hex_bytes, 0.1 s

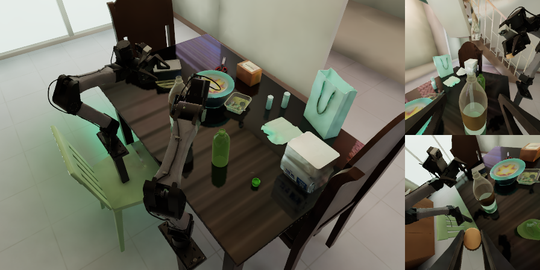R -75 656 780, -32 51 80, 90 42 9, 29. L -176 681 1023, 88 -1 -47, -47 4 -88, 91. Camera 1038, 0 72 69, 100 0 0

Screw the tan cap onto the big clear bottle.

7C27D977688B7E4654D6A7FE8037FC8058077FD014
